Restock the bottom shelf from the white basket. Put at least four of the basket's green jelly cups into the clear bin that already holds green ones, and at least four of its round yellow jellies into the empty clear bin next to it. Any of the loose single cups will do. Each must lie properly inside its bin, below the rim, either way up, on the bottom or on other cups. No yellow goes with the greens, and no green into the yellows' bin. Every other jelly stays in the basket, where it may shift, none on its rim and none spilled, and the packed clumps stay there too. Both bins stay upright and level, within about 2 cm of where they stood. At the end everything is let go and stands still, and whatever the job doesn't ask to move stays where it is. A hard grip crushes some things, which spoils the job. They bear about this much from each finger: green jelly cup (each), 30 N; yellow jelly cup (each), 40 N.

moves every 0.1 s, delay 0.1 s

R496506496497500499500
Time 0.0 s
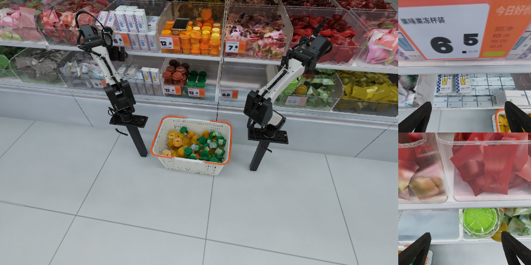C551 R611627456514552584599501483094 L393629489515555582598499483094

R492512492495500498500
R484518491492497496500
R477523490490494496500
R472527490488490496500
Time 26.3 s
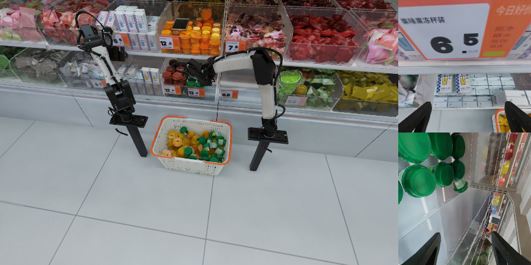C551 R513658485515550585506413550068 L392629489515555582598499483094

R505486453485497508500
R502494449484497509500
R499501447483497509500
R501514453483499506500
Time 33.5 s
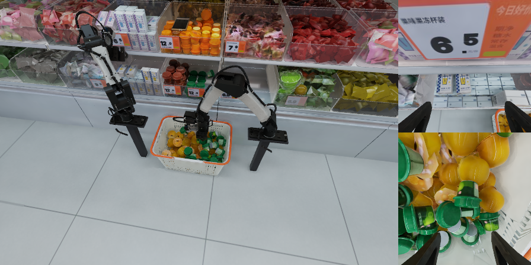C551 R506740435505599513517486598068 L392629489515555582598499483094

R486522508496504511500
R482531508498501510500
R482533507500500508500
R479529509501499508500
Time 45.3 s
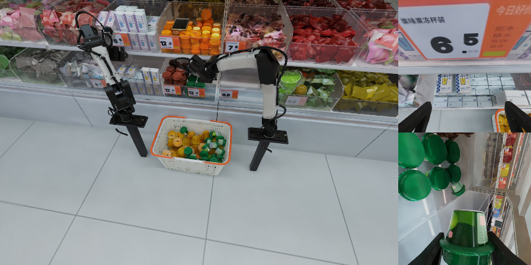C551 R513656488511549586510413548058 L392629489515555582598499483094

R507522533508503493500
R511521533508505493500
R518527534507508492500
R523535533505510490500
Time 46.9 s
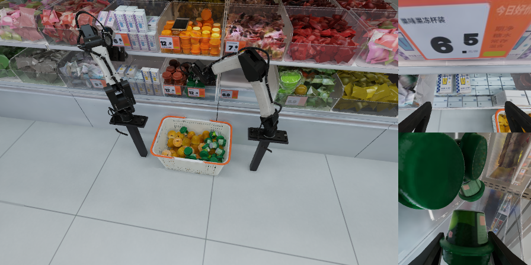C551 R523678509530552580502416554058 L392629489515555582598499483094

R505516511495502502500
R503514510497502502514
R500512506499501502509
R500511504
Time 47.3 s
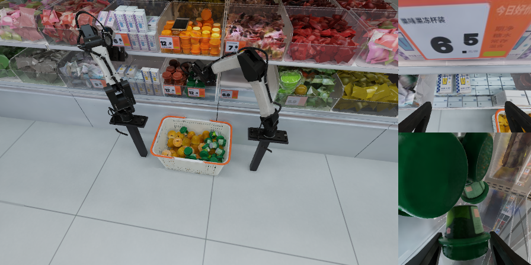C551 R524680510530554579503417555066 L392629489515555582598499483094

R500511504
R500511504
R500511504
R500511504
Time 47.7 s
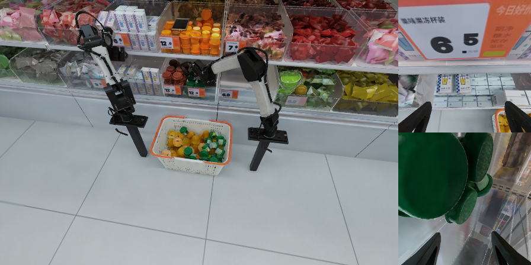C551 R524680510530554579503417555068 L392629489515555582598499483094

R500511504
R500510504
R501508503
R501506502
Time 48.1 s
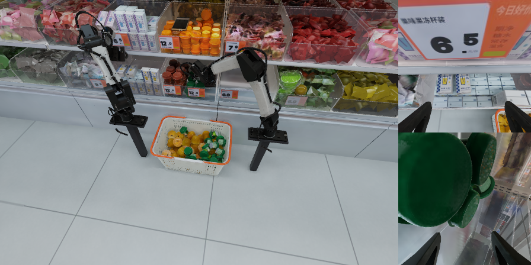C551 R523681511530554579503417555068 L392629489515555582598499483094

R501504502
R502504501
R502504501
R502504501
R502505501
R502505501
R502504501
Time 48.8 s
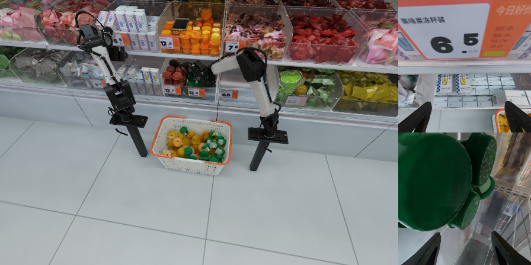C551 R523681511530554579504417555068 L392629489515555582598499483094

R502504500
R501504500
R501504500
R502504500
R502504500
R502504500
R502504500
R502504500
R502504500
R501504499
R501503499
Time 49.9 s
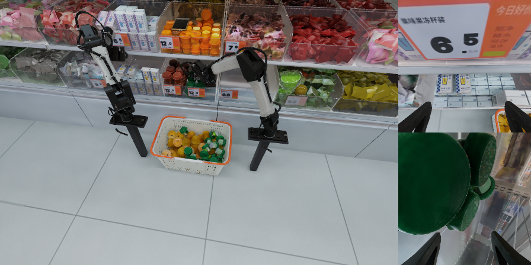C551 R523682512530554579505417555068 L392629489515555582598499483094

R501503498
R502493496504500498500
R503482493509501497500
R501471490513500498500
R500458488516500499500
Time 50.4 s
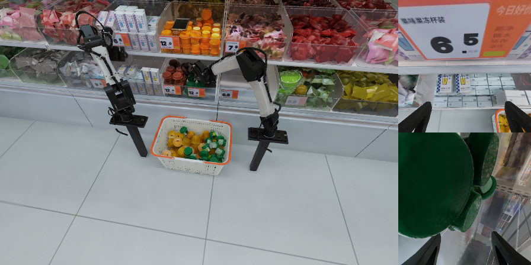C551 R524683512530553579505416554068 L392629489515555582598499483094

R492449485517498501500
R487444484518496502500
R485447481515494503500
R485452476511493503500
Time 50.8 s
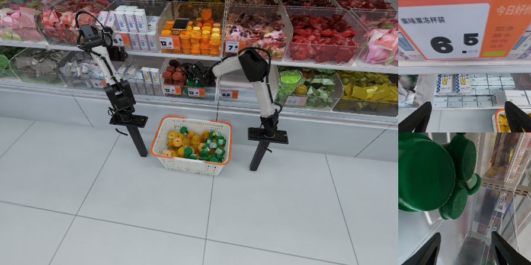C551 R522676508527544586505411544068 L392629489515555582598499483094

R484456469502491506500
R484458463495490508500
R490464457491492508500
R493469454489494507500
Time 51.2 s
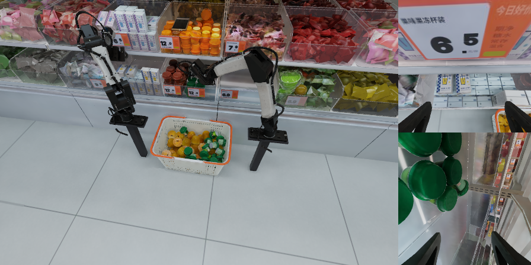C551 R517668502519543588506410542068 L392629489515555582598499483094

R496472451489496506500
R499474448489497505500
R504472447489497505500
R507470447489498505500
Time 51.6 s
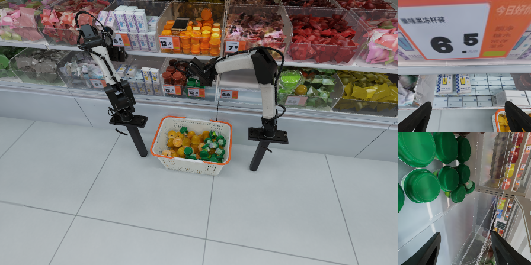C551 R513662488511554583508416553068 L392629489515555582598499483094

R508472459491498505500
R508477460491499505500
R509484459490498505500
R509496455488498503500
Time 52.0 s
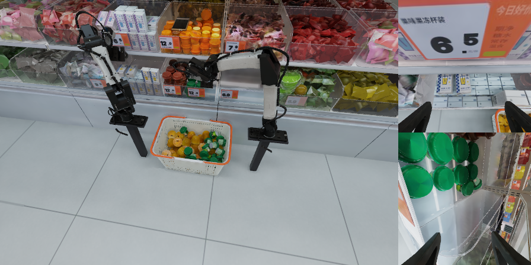C551 R513659478508561579511421560068 L392629489515555582598499483094

R510505454487498502500
R512510458488499501500
R513519460487500500500
R513526461487500498500
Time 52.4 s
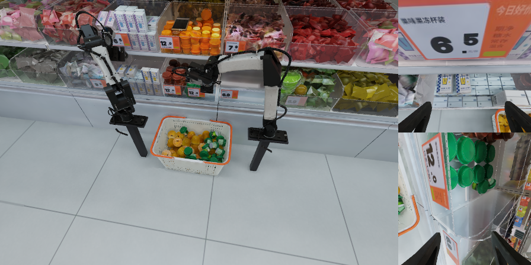C551 R512662465504571571513429570068 L392629489515555582598499483094

R512529461487500498500
R510520469490499499500
R508524473490499498500
R505529476491499498500
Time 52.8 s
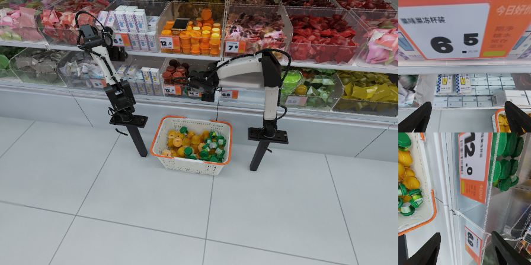C551 R514671457505578562513438577068 L392629489515555582598499483094

R502537475490499498500
R499533478491499498500
R500536477490499498500
R502538476490499498500
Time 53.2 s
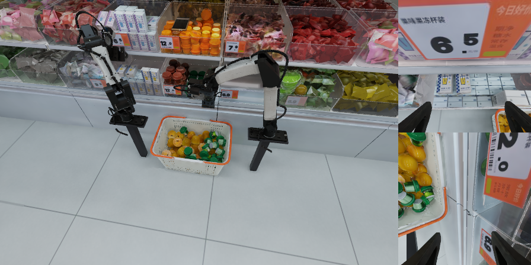C551 R514681452506583555513444582068 L392629489515555582598499483094

R506543474488499498500
R505535477490498498500
R505535478490499498500
R504536478489499499500
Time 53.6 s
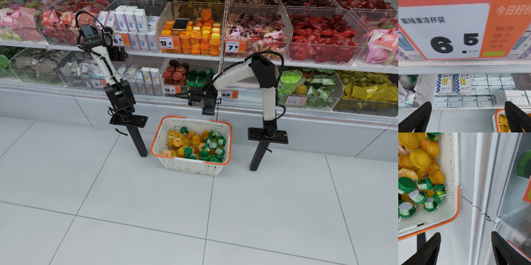C551 R515692447507588547513452587068 L392629489515555582598499483094

R506543475488499498500
R507533479490498497500
R507533479490499498500
R506535479489499499500
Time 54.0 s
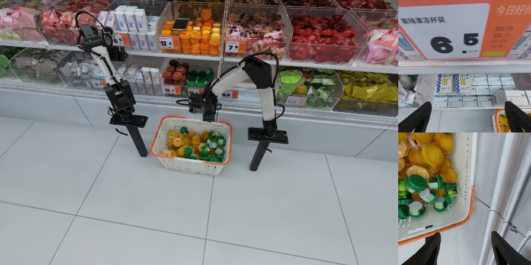C551 R516703443508592539513460591068 L392629489515555582598499483094

R509543478488500498500
R510533481490499497500
R510532482490500497500
R509533482489500498500
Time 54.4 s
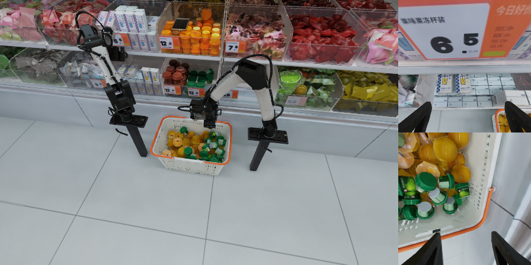C551 R517714439509595531514468594068 L392629489515555582598499483094

R512542481488501498500
R513533483490500497500
R513531483490500497500
R511529484490500498500
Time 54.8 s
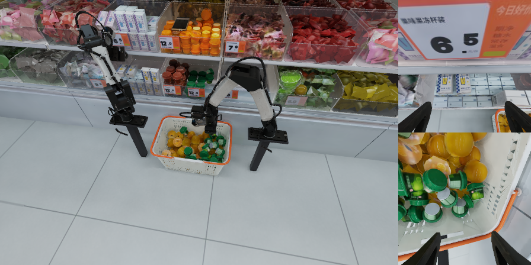C551 R519725435510597522514476596068 L392629489515555582598499483094

R513532483489499497500
R516527484490499496500
R516521487492499496500
R515517489493498496500
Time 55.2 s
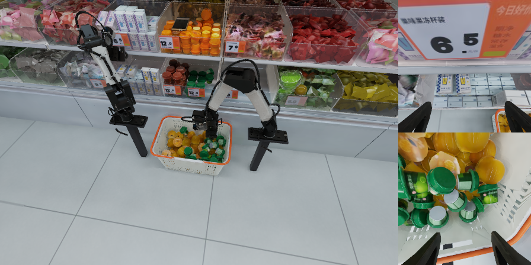C551 R521733432511598515515483597068 L392629489515555582598499483094

R516516489494498495500
R518514490494498494500
R518512490494498494500
R517510491495498494500
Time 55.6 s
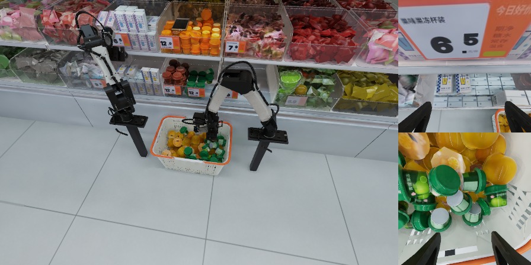C551 R522738430512599512515486598068 L392629489515555582598499483094

R516507492495498494500
R513503493497498495500
R508500494498498496500
R506499495498498496500
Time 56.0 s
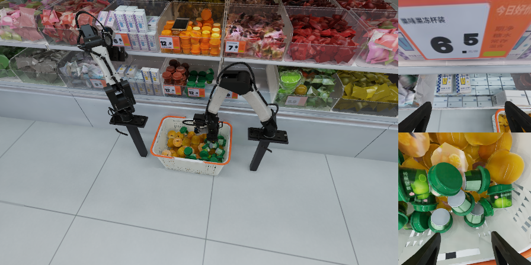C551 R523740430513599511515487598068 L392629489515555582598499483094

R507499495498498496500
R507499495498498496500
R507499495498498496500
R506499495498498496500
R506499494498498496500
R506499495498498496500
R506498495498498497500
R506498496498498497500
R506498496498498497500
R506498496498498497500
R506498495498498496500
R506498495498498497500
R506498495499498497500
R506498495498498497500
R506498496498498497500
R506498496498498497500
R506498495499498497500
R506498495498498497500
R506498496498498497500
R506498496498498497500
R506498495498498497500
R506498495499498497500
R506498495499498497500
R506498496498498497500
R506498496498498497500
R506501496500497493500
R506504495503495489500
R500516497504493490500
R496524499505492493500
R502532504504494495500
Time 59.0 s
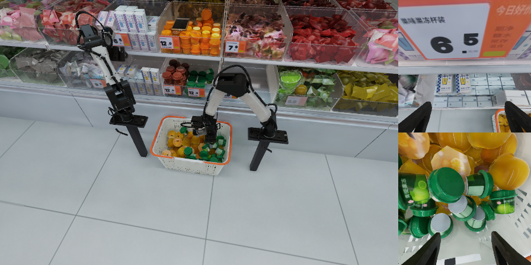C551 R521742430515598512513486598068 L392629489515555582598499483094

R505533509504495498500
R504530511503496499500
R500519510503496500500
R502514510502497500500
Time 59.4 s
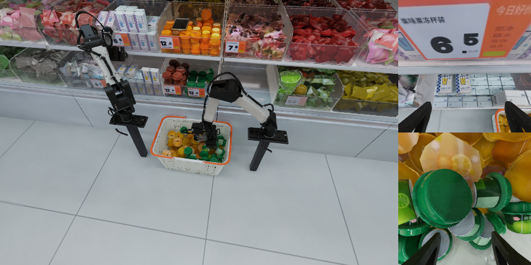C551 R523755430519597514510484598068 L392629489515555582598499483094

R503512508502497499500
R506513506502497498500
R508512505501497496500
R508509505501497496500
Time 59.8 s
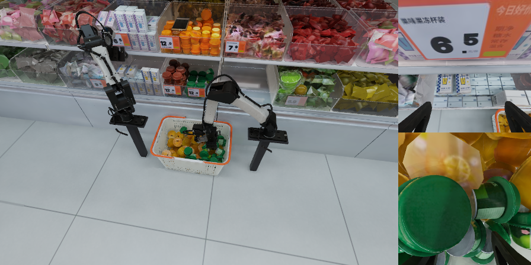C551 R524760431518597514511484598068 L392629489515555582598499483094

R506507505502497497500
R505505505502497497500
R506503501500497497500
R506502498499498497500
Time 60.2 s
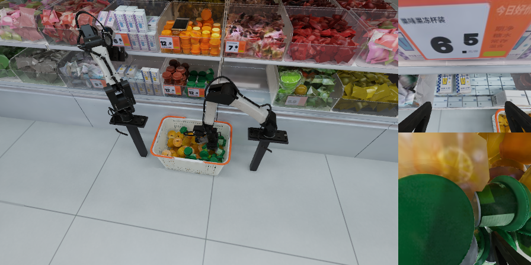C551 R525762431519597513511484598068 L392629489515555582598499483094

R507501497498498497500
R507501497498498497500
R507501497498498497500
R507501497498498497500
R507501497498498497500
R507501497499498497500
R507501497499499497500
R507501498499499497500
R507501498499499497500
R507501498499499497495
R507501498499499497495
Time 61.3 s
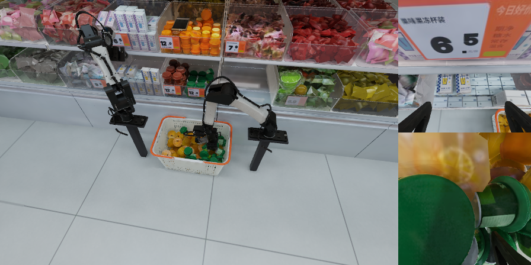C551 R525762431519597513511485598067 L392629489515555582598499483094

R506501498499499497494
R506500499500499497494
R506500499500499497494
R506500499500499498494
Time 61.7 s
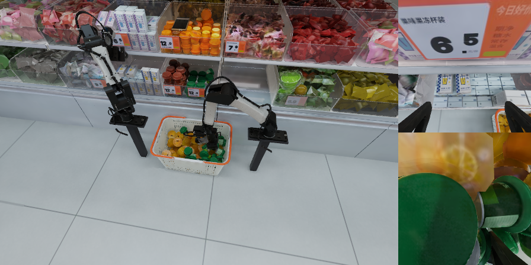C551 R525763431519597513510485598059 L392629489515555582598499483094

R505500498500500498494
R505500498499500498494
R505500498499500498495
R505500498499500498495
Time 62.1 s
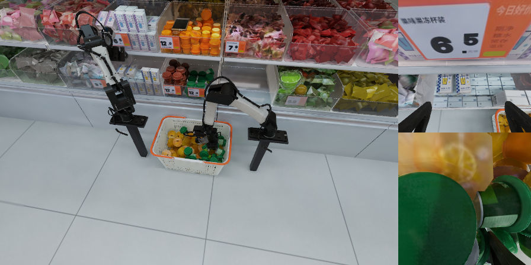C551 R525763431520597513510485598056 L392629489515555582598499483094

R505486497500500498507
R504472496501500497500
R505461497503500496500
R506451499504500496500
R504442501506500497500
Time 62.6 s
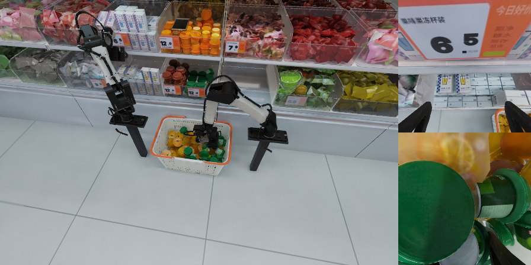C551 R526760431521597513509485598056 L392629489515555582598499483094

R501437504508500498500
R498428508511500499500
R497422511512500500500
R494417514513500502500
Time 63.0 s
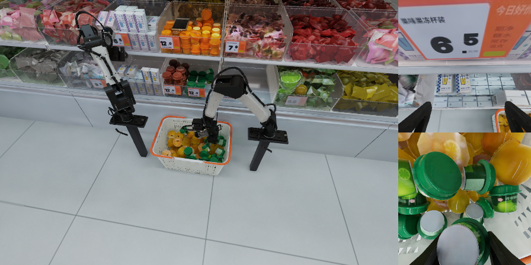C551 R524743431522596516508482598056 L392629489515555582598499483094

R491414516514500503500
R493414518514501503500
R492412520515502504500
R493411522515502505500
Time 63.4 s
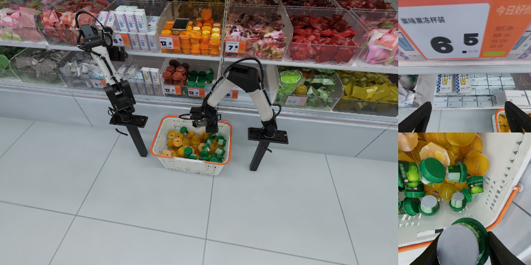C551 R521721435518595525508474596056 L392629489515555582598499483094

R495411524516502505500
R497412525516501504500
R498412525516501504500
R498411525516501504500
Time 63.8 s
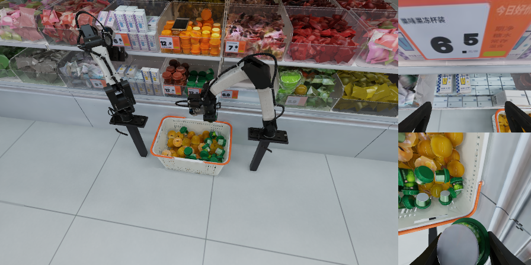C551 R517699440513593534509464593056 L392629489515555582598499483094

R502432520513501503500
R502431520513501504500
R502433520513501503500
R496425523514501505500
